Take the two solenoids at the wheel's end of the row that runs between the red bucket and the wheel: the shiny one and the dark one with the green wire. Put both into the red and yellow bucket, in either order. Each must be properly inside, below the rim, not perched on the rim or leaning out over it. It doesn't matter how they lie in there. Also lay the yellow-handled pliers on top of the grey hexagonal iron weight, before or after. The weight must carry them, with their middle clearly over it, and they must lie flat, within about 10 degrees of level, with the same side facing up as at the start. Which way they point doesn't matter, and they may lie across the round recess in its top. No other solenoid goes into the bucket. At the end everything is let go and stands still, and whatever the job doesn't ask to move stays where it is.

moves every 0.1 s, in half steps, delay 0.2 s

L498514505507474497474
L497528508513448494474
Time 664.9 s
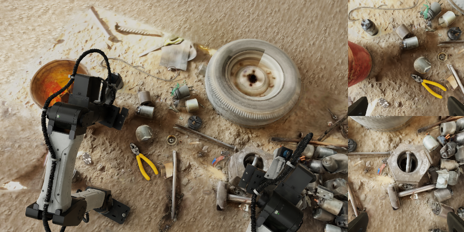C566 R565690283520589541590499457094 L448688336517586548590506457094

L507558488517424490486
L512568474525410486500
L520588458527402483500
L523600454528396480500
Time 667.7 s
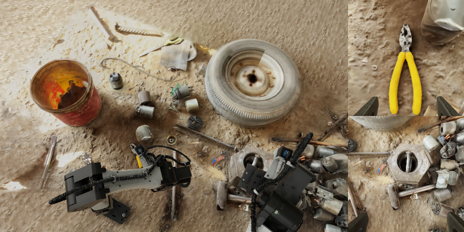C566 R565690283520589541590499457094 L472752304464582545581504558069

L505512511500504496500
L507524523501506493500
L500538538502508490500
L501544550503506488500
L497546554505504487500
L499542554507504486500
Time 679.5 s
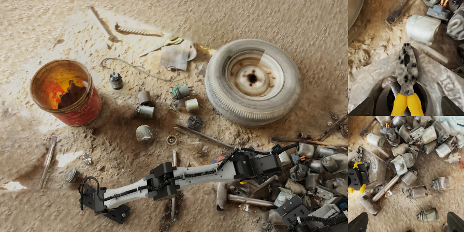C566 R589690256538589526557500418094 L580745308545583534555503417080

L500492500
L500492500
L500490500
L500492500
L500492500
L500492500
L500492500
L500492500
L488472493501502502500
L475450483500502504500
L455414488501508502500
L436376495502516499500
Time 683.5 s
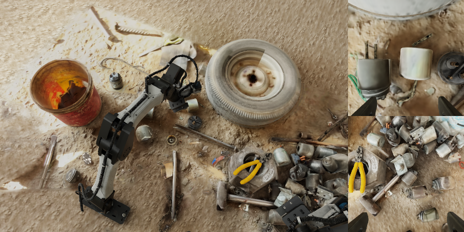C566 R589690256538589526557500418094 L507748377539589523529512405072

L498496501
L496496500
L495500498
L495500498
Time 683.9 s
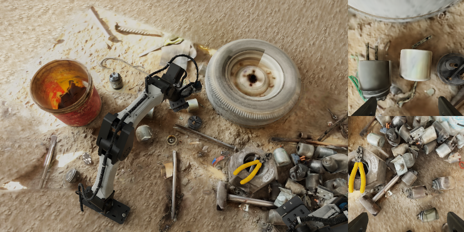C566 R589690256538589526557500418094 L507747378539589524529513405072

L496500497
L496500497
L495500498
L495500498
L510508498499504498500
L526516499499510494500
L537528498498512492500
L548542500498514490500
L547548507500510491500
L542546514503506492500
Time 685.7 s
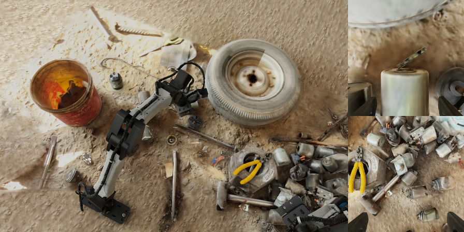C566 R589690256538589526557500418094 L516761377542589518521510403072

L515510513502498495500
L513508514502498495500
L512508512502498495500
L512510512
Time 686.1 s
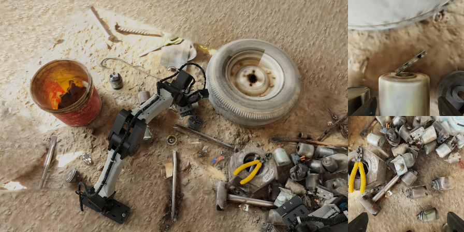C566 R589690256538589526557500418094 L516762378542589518521510403072

L511508508
L509506505
L506500504
L505496502
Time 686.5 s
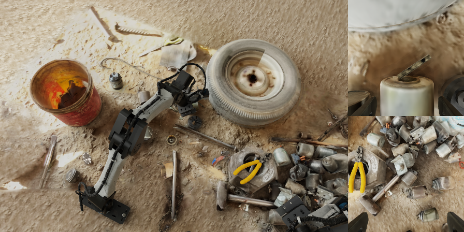C566 R589690256538589526557500418094 L517763379543588519522510403072

L503496501
hold
hold
hold
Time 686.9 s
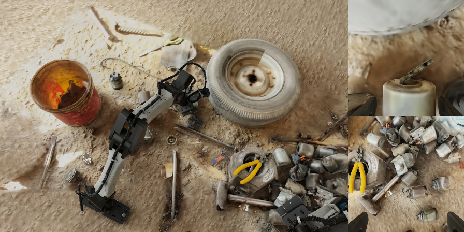C566 R589690256538589526557500418094 L518763379544588520522510403072

L499502498500500500460
L499502498500500500460
L498502501501500502460
L498502501501500502460
L498502501501500502460
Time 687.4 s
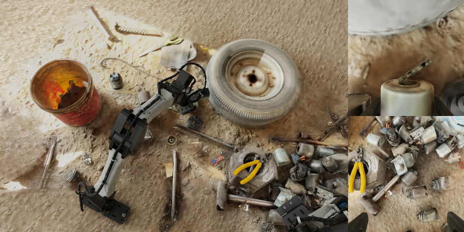C566 R589690256538589526557500418094 L518763379545587519522510403059

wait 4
L487486491497500504490
L475472483495502504490
L456442476494502505490
L438412467492500506490
L418374466493492508490
L398336470495484504490
L386300507506466499490
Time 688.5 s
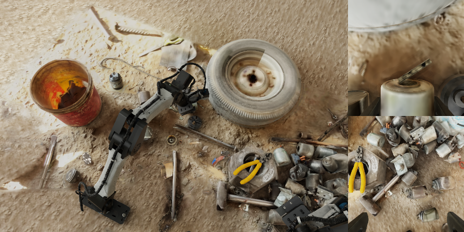C566 R589690256538589526557500418094 L516763377542590515522507403059

L384268541521452493490
L380258556529440491490
L378256561532434489490
L373260548532432489490
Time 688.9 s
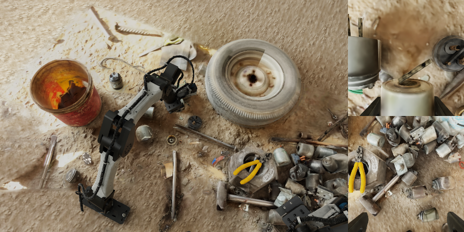C566 R589690256538589526557500418094 L499750375532594514536502407059

L368264533531432490490
L361268514532430489490
L356270499534430488490
L350274486536428488490
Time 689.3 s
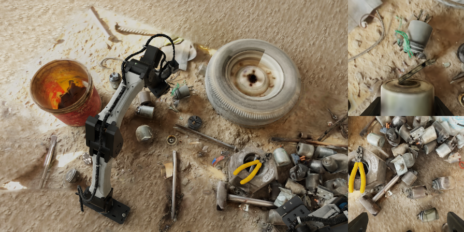C566 R589690256538589526557500418094 L479726384523592531567508426059

L346274482539428489490
L336290484542430487490
L327310484542430487490
L313344483539430489490
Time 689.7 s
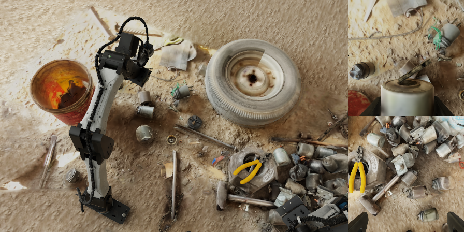C566 R589690256538589526557500418094 L461709384515590541585510449059

L309366488536432492490
L310382485535434495490
L312386480536436496490
L316388469537436498490
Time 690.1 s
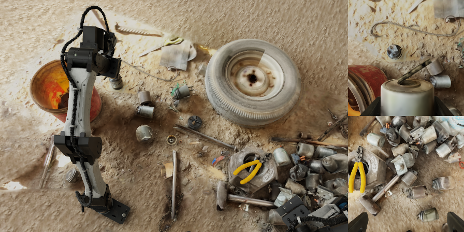C566 R589690256538589526557500418094 L430700384501588547599507485059

L318388459538436500490
L337388454537444503490
L357388450536450507490
L393388455536462510490
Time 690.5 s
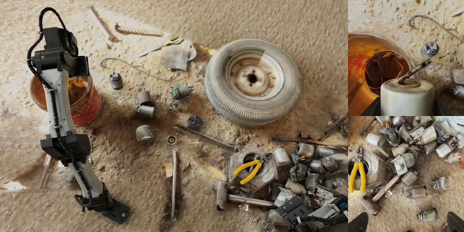C566 R589690256538589526557500418094 L402700379489589545598503518059

L420390462535470513490
L454390473535482513490
L475390481534488515490
L486390484534492515490
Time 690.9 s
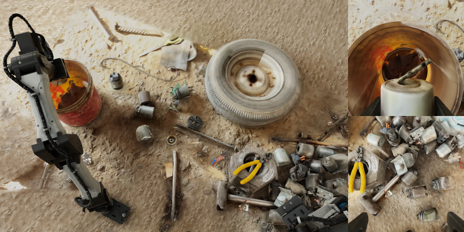C566 R589690256538589526557500418094 L388700375483589543594502533059

L490390487534494515490
L490390487534494515490
L490390487534494517490
L490398487532494516490
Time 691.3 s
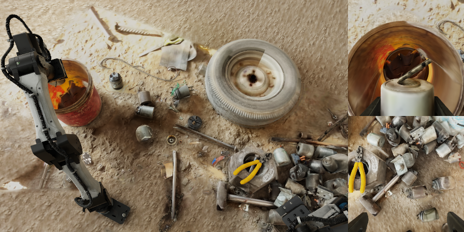C566 R589690256538589526557500418094 L388700375483588544594502534059

L490410487528496513490
L489430494523496511490
L490458502515498508490
L493488510507500506490
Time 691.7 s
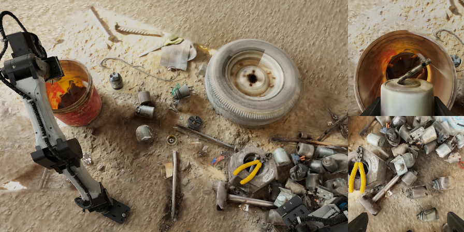C566 R589690256538589526557500418094 L388690372479583551593502536059

L497508512
L498514510
L499516507
L500516504
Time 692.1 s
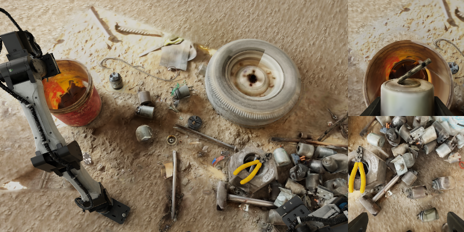C566 R589690256538589526557500418094 L386685372475579556593503537059

L502516504
L501512502
L501510502
L501508502
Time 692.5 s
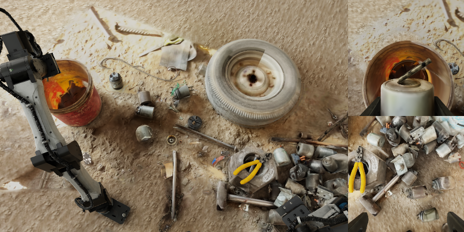C566 R589690256538589526557500418094 L386686373475579556593503537059

L501506502
L501506502
L501506502
L501504502
L501504502
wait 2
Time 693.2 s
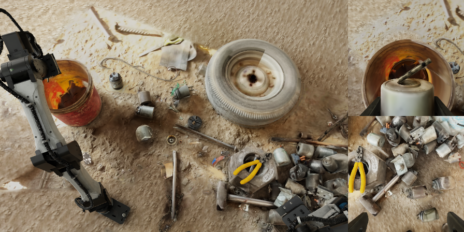C566 R589690256538589526557500418094 L386686373475580555593503537059

L496520502494498501490
L490536502488498503490
L485570500478496504490
L479596499470496503490
L477618498464496504490
L477630498460496503490
L476636500459496506490
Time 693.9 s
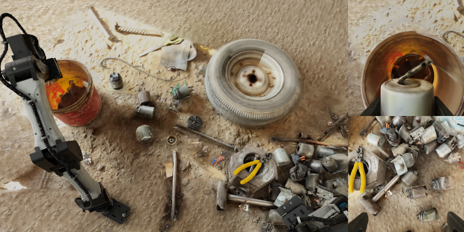C566 R589690256538589526557500418094 L384695372474584547593508537059

L477636502459496506490
L478628501464496508490
L479618499469496510490
L483608492476494509490
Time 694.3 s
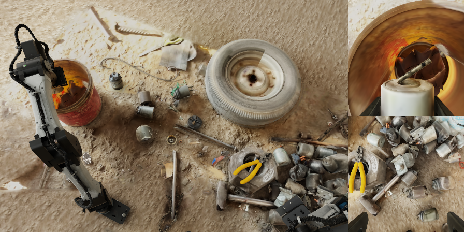C566 R589690256538589526557500418094 L381717373472592529592516536059

L486602489477494508490
L491592486478496506490
L497584484482496504490
L502572477480498500490
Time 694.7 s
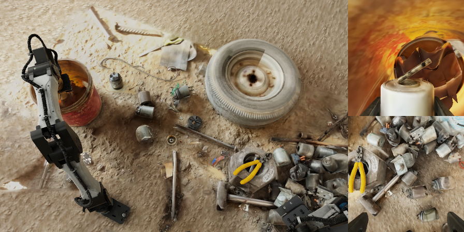C566 R589690256538589526557500418094 L379730374470592523591521536059

L507560468479498499490
L505540469480498500490
L504530471482498500490
L504524471482498500490
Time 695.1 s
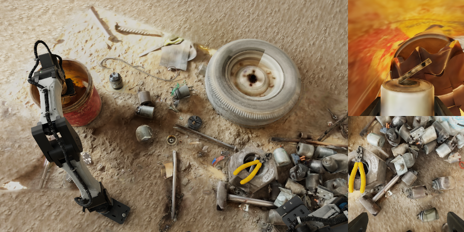C566 R589690256538589526557500418094 L379738374470593521591522535059

L505524469482498500490
L505524469480498500519
L506524466480498500519
L507522468480498500517
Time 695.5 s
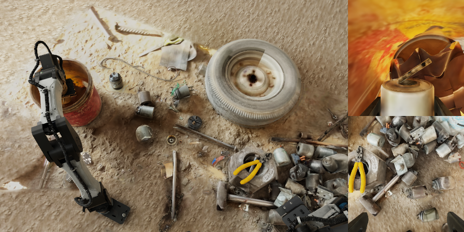C566 R589690256538589526557500418094 L379739374469593522591522535059

L511526466480498496500
L515526466481498491500
L515526466482498491500
L514524469484500490500
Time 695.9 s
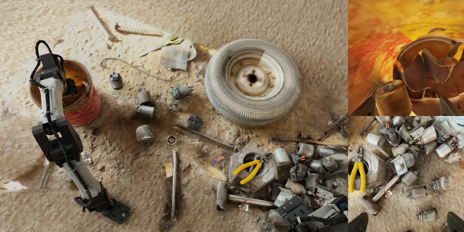C566 R589690256538589526557500418094 L378738374465591521590526536076

L511522477488500493500
L509520482490500493500
L507518488493500494500
L506516493496500495500
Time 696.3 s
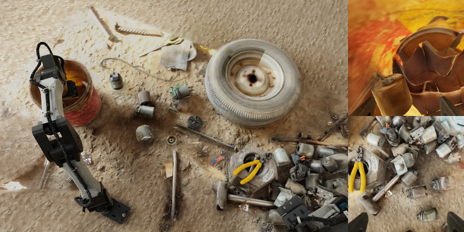C566 R589690256538589526557500418094 L379739371467593516590526535076

L505514496
L504512498
L503506501
L502502504
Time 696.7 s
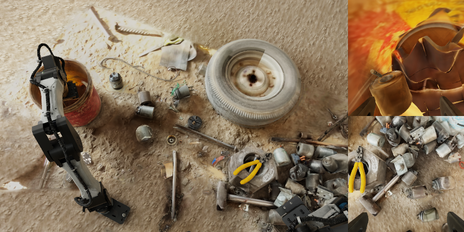C566 R589690256538589526557500418094 L379740370468594514590526534076

L502500504
hold
hold
hold
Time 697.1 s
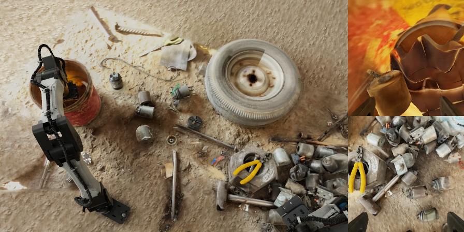C566 R589690256538589526557500418094 L379741370469594514591525534076

hold
hold
hold
hold
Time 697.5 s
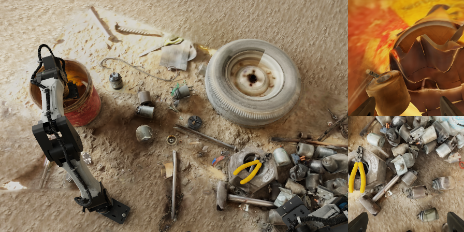C566 R589690256538589526557500418094 L380741370469594514591524534076

L506480495498500496500
L516462486496502491500
L519420489501502488500
L521386493507504488500
L522354501521504488500
L523340502530502488500
L524330500538502491500
